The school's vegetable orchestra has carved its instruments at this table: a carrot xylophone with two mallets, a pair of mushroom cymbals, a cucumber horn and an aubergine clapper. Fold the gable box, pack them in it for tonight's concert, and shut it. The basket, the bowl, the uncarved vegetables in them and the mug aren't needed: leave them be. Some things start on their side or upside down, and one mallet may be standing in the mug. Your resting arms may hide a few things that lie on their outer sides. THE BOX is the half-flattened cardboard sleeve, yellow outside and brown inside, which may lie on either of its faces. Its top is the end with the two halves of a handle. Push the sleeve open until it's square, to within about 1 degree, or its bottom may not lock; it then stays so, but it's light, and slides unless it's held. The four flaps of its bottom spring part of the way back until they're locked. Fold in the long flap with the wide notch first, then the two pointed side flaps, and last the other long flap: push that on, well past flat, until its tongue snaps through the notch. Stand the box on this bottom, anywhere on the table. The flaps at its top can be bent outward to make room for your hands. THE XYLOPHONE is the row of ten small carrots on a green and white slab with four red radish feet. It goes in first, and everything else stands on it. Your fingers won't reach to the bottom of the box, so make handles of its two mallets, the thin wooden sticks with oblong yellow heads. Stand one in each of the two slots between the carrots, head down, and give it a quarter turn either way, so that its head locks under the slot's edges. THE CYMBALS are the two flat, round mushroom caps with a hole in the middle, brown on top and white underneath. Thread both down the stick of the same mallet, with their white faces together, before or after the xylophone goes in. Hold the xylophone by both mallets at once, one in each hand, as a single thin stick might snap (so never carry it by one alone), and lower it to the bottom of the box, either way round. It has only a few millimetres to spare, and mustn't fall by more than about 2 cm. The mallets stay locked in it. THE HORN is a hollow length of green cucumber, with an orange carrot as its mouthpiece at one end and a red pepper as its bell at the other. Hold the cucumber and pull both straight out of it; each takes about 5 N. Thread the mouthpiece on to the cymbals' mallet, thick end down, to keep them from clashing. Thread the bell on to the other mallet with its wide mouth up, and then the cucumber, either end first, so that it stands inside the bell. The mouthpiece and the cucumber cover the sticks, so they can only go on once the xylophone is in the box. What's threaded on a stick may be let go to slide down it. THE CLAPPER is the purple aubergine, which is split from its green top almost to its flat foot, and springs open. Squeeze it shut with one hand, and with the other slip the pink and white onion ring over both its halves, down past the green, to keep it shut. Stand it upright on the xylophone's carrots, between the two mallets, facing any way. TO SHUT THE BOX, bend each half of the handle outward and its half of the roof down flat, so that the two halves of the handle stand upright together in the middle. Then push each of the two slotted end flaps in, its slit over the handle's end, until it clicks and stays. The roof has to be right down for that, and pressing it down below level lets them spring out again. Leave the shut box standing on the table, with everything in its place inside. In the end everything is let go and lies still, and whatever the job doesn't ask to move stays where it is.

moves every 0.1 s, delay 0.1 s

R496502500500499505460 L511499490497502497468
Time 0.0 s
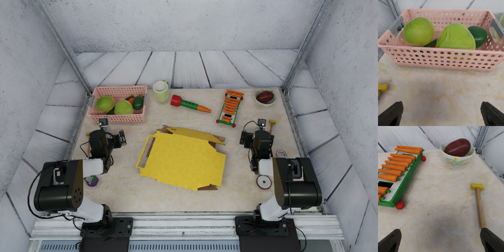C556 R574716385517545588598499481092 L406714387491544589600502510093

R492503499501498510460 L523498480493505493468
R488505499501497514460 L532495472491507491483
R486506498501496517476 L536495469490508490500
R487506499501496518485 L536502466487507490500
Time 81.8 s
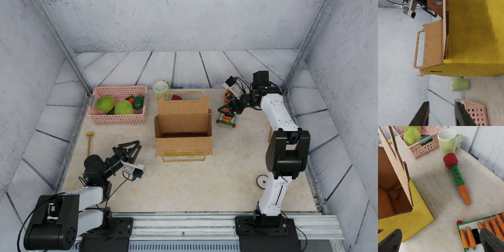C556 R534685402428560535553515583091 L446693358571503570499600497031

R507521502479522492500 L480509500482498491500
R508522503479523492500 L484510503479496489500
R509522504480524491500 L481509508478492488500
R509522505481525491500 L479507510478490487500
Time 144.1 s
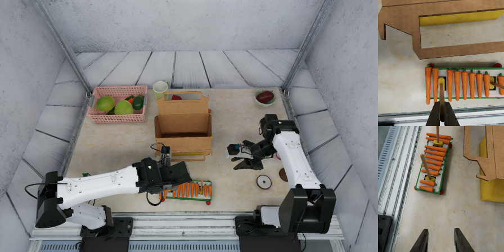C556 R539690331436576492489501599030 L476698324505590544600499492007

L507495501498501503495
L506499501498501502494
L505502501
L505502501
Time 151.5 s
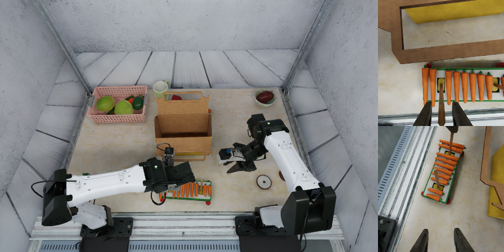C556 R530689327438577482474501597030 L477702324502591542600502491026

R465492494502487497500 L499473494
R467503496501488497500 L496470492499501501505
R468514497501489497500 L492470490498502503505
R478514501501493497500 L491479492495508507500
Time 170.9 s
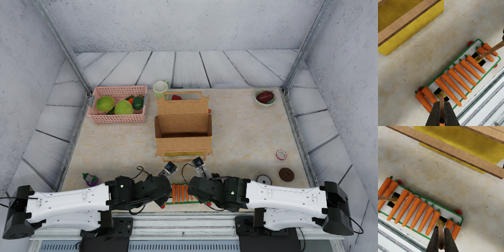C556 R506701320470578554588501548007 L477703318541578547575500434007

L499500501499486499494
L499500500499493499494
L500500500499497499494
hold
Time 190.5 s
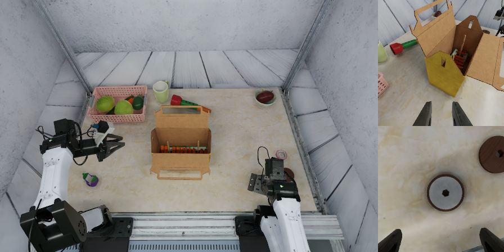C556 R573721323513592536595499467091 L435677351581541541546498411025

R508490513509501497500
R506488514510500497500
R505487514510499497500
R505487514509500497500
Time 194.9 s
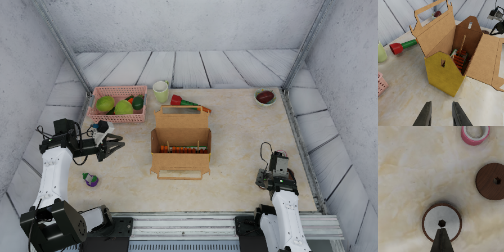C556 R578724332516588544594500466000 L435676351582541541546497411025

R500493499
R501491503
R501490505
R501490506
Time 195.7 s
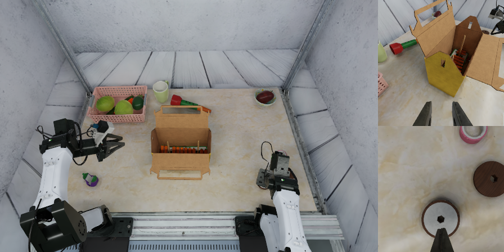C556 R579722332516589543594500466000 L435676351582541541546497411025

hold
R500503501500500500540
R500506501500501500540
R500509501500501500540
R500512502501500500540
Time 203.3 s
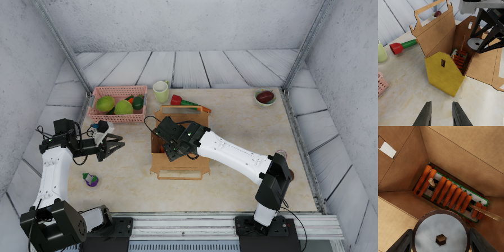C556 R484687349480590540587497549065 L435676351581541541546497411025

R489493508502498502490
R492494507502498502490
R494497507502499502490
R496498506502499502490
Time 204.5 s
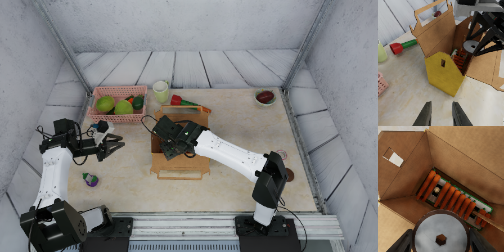C556 R481688351478589540586498551065 L435676351581541541546497411025

R499498501
R499498501
R499498501
R499498501
R499498501
R499498501
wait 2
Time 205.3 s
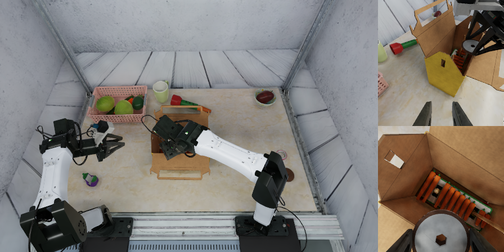C556 R481687352477589541586498551065 L435676351581541541546497411026

hold
hold
R494502507
R489504514
R484506520
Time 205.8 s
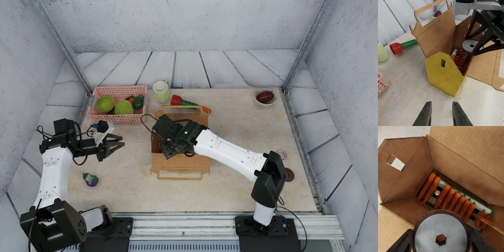C556 R480687353477588541586499551065 L435676351581541541546497411026

R484508520
R483506520
R485505518
R490503512
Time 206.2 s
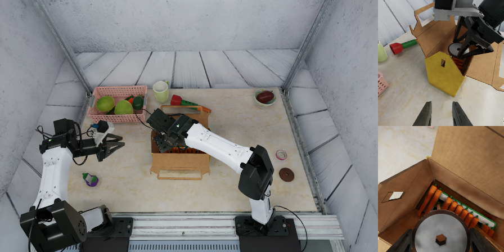C556 R474690361477588541586498551065 L435676351581541541546497411026

R497507504
R500509498
R501511497
R501514497
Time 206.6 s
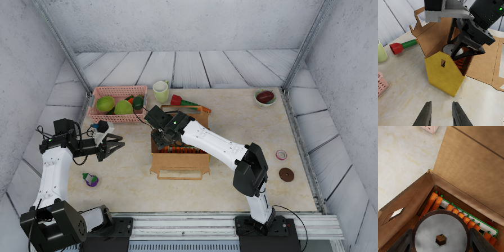C556 R472690364477588542586499551065 L435676351581541541546497411026

R502517496
R501515497
R501512497
R500510497
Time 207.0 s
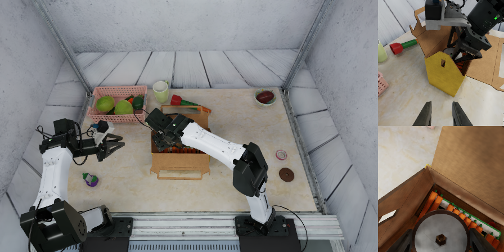C556 R472694363478588541586498551065 L435676351581541541546497411026

R501511497
R501512497
R501510497
R501506497
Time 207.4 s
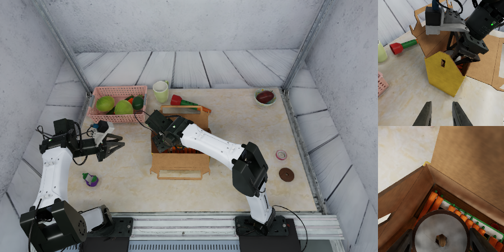C556 R472697363478588541586498551065 L435676351581541541546497411026

R501504497
R502504496
R503504496
R503504496
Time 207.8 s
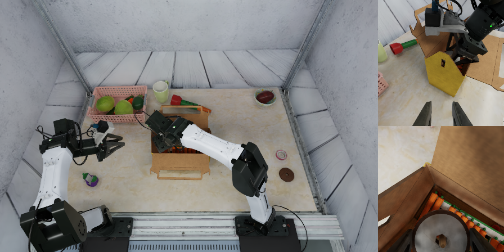C556 R472697364477588541586498551065 L435676351581541541546497411026

R502501496
R501498498
R500496498
R500496498
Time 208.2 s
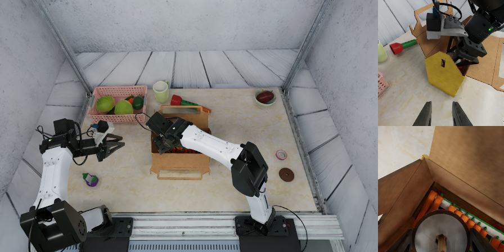C556 R472699363478589540586498551065 L435676351581541541546497411026

R500495499
R501495499
R501496500
R500497499
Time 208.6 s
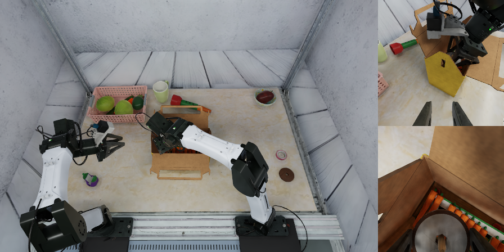C556 R472699363478589540586498551065 L435676351581541541546497411026

hold
hold
hold
R500501501500500500514
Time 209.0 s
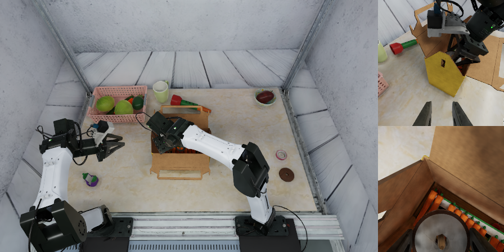C556 R473698363477589541586498551065 L435676351581541541546497411026

R500501500500500500512
R500501500500500500511
hold
hold
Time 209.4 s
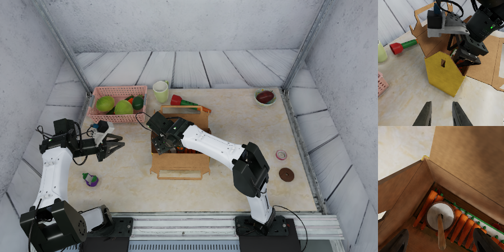C556 R472698363477589541586498551076 L435676351581541541546497411026

hold
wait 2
R503478497
R506457494500501500500
R517454486500504500516
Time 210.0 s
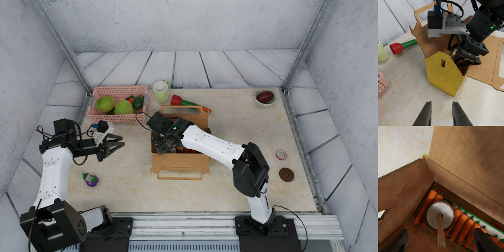C556 R473698363478589540586498551076 L435676351581541541546497411026

R528463478499507500516
R536483472497509497509
R539497470497510495500
R539505472497511495500
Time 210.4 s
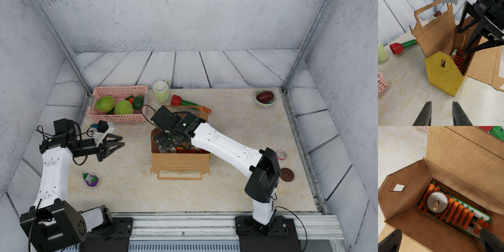C556 R479683357476588542588501547091 L435676351581541541546497411026

R541508472498512496500
R530503481499510497500
R530500484500511498500
R533500485500511498500
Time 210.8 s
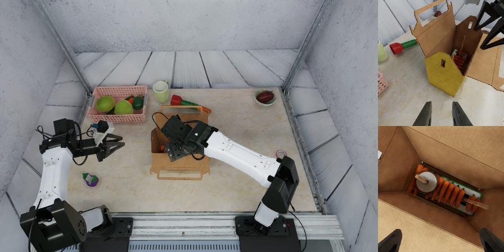C556 R490684349482589542592500540091 L435676351581541541546497411026

R542504481499512497500
R533502486500510497500
R534500490500510497500
R537503492499511497500
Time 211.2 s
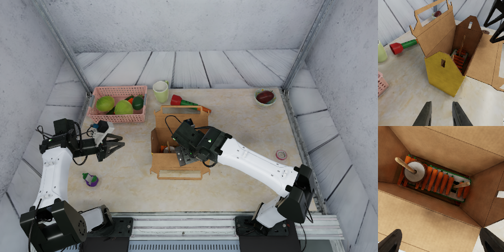C556 R500684343485589543595501532091 L435676351581541541546497411026

R546506490498512496500
R538503493499510496500
R539501495499510496500
R541503494499511496500
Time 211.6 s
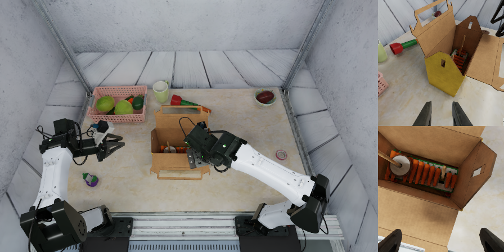C556 R511683340488589543597502524091 L435676351581541541546497411026

R549506492498512495500
R540504493498510496500
R539503494499510496500
R541504493498510496500
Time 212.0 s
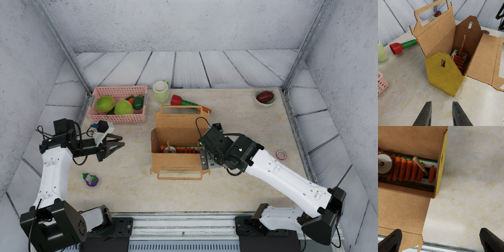C556 R523683338491589544599502515091 L435676351581541541546497411026

R548506491497511495500
R538504492498509496500
R537504490497507496500
R539506490497507496500
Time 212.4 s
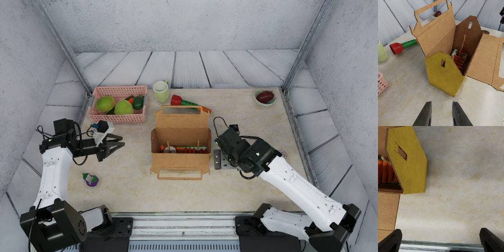C556 R535683336495589545600503505091 L435676351581541541546497411026

R547506489496509495500
R535505489496506496500
R533505488496504496500
R536507488495504496500
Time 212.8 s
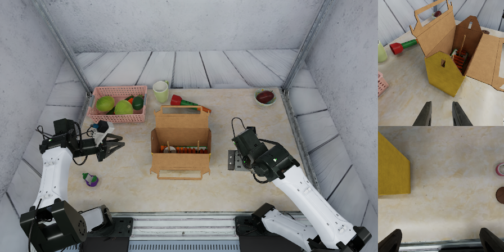C556 R547682334500588547600503494091 L435676351581541541546497411026

R544507487495506497500
R532505489496504497500
R529507489496502498500
R530509490495501498500
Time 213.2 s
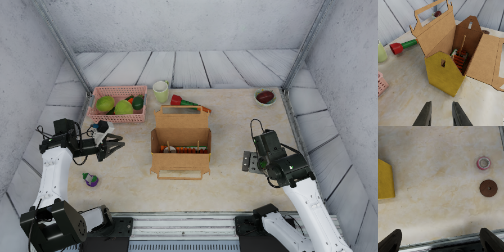C556 R560682331506588548599502484091 L435676351581541541546497411026

R539511490495505498500
R524508493496500499500
R520514497496498499500
R521520501497498500500
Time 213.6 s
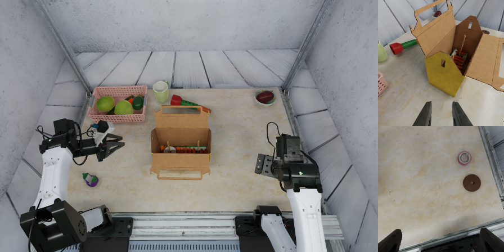C556 R572684328512588545596500473091 L435676351581541541546497411026

R529524502498503500500
R529525507500503500500
R525527512501501500500
R525530514502502500500
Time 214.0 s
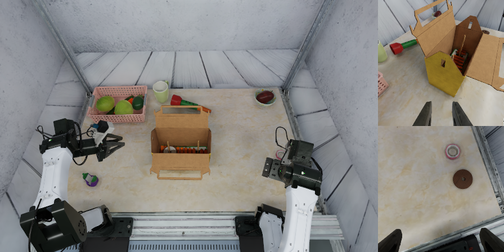C556 R582693327517590541594499465091 L435676351581541541546497411026

R519521514
R520521515502501500500
R523523516502503500500
R527529514502505501500
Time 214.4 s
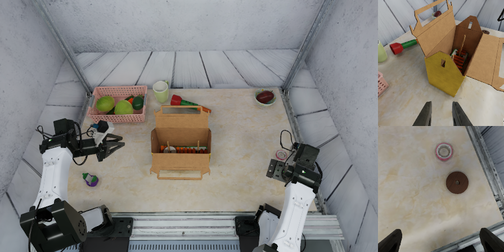C556 R588700329518589541592499462091 L435676351581541541546497411026

R522524512502504501500
R520518513503503500500
R517515513503502499500
R516514511503503499500
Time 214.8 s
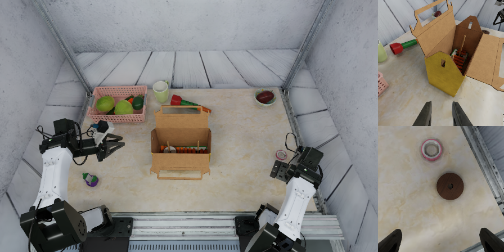C556 R596710331520590539589499455091 L435676351581541541546497411026

R514514509502503500500
R512512507
R511510506
R508509505501501501500
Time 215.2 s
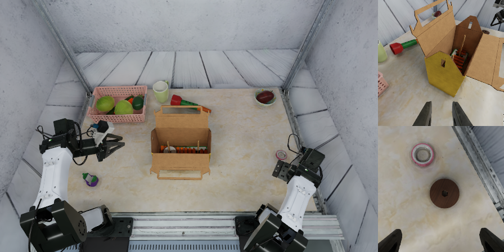C556 R600714332523589539588499452091 L435676351581541541546497411026

R507509505
R506510505500501502500
R506510504
R504508503
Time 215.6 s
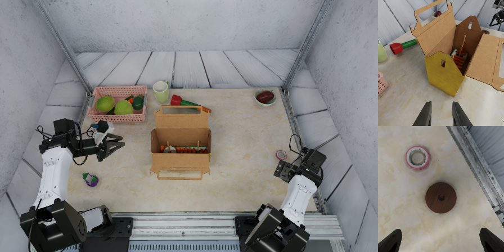C556 R602716333524589540587499451091 L435676351581541541546497411026

R502506502
R500504502
R499505501
R499505501
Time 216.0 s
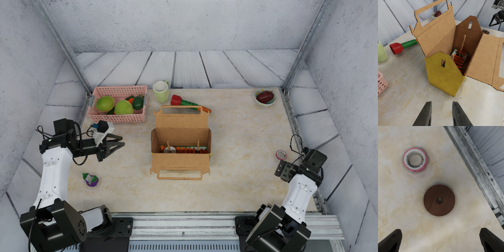C556 R603717334524588540587499450091 L435676351581541541546497411026

R499505501
R499504500
R499502500
hold
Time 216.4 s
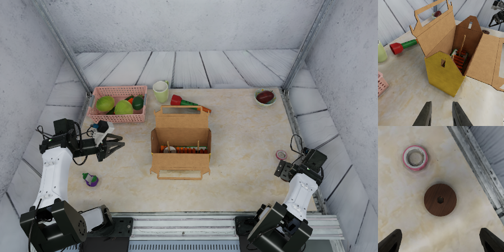C556 R603718334523589539587500450091 L435676351581541541546497411026

hold
R503513507
R506525512
R507526512
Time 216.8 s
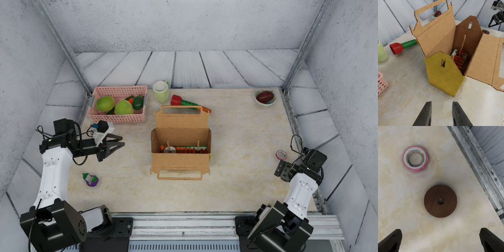C556 R603718334522589540587500450091 L435676351581541541546497411026

R508522514
R510513518504501496500
R510513517504501496500
R508512514502502497500
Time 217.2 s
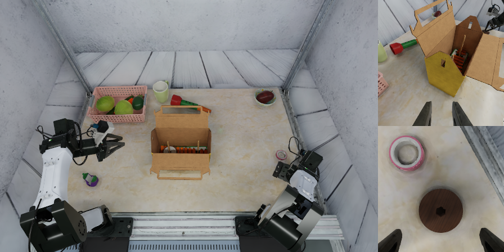C556 R605729337520590538587501451091 L435676351581541541546497411026

R507506510502502497500
R506505508502502497500
R504505505502502497500
R503508504
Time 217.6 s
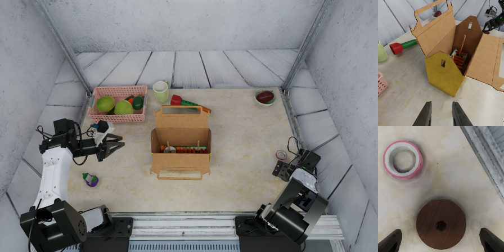C556 R606732339521589539587501451091 L435676351581541541546497411026

R502507503
R502506503
R502507502
R501507501
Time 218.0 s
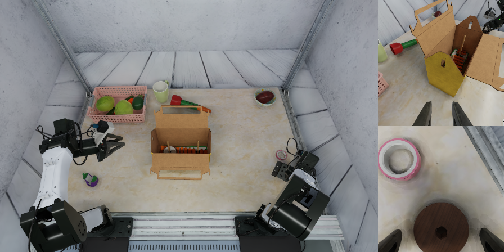C556 R606734340522589540587501451091 L435676351581541541546497411026

R501505501
R501503501
R500503500
R499502499
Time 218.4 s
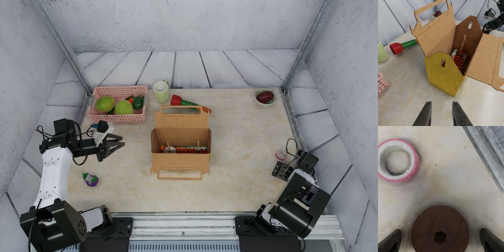C556 R607735341523588541587501450091 L435676351581541541546497411026

R498502498498501500460
R498503498498501500460
R498503498498501501460
R499503497498501501460
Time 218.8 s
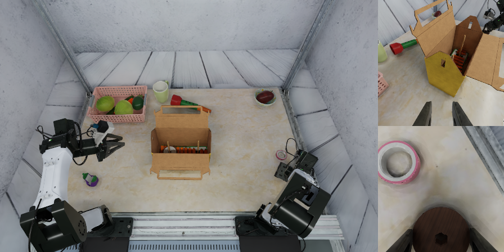C556 R607735341523588541587500450065 L435676351581541541546497411026

R498503497498501501460
R498502498498500501460
R498502497
R498502497
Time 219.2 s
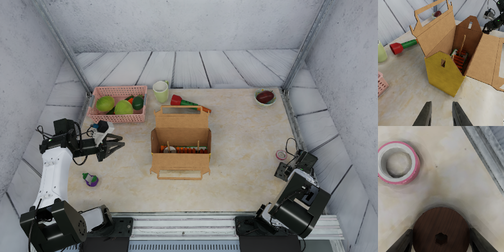C556 R607735341523588541586500450065 L435676351581541541546497411026

R498502497
R498502498
R499502498
R499502498
R499502498
R499502498
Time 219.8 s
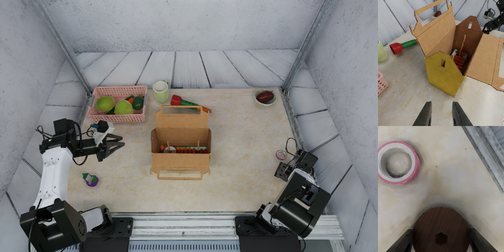C556 R607735341523588541586500450065 L435676351581541541546497411026

R499502498
R499502498
R499502498
R498502498
R498502498
R497481497
R495459497
R481445497500495501490
R470439500502491499490
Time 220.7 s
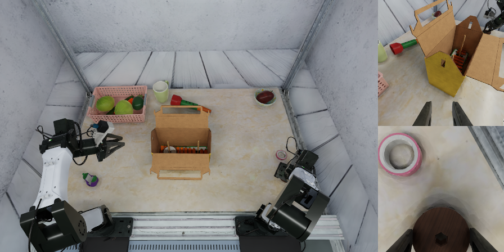C556 R605731339521591537587500450065 L435676351581541541546497411026

R455447497502487500490
R446455492499486502490
R444458489499486502490
R446456491500486501490
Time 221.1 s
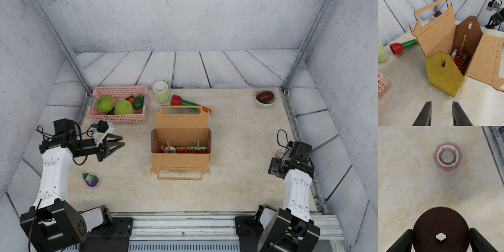C556 R590716339514591539594500466065 L435676351581541541546497411026

R447455491502487500490
R448455491503489500490
R449454491504490500490
R450454492504491500490
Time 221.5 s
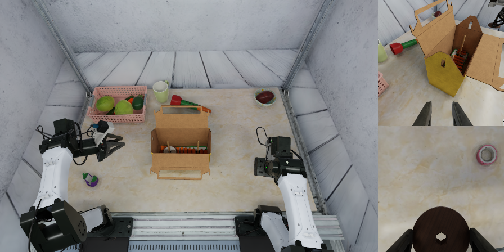C556 R572705336506592539599500486065 L435676351581541541546497411026

R451454494505492501490
R452455495506493501490
R457463500506495502490
R461470504506497502490
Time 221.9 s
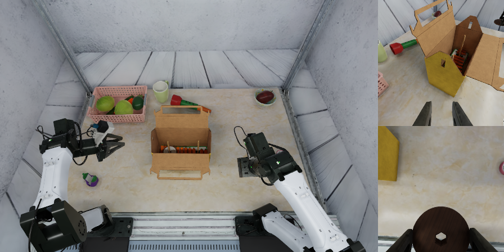C556 R551692332498592539600498509065 L435676351581541541546497411026

R466474507507498503490
R463478511508497504490
R460480515508495506490
R458481518508494506490
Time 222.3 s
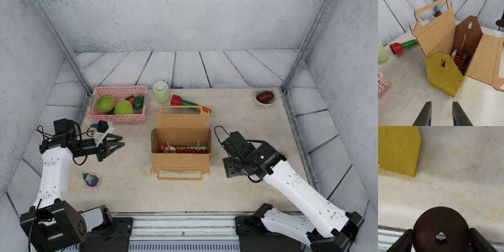C556 R539688331497593536598495519065 L435676351581541541546497411026

R454482521508493507490
R450482523509492508490
R449482524509492509490
R462482520509495509490
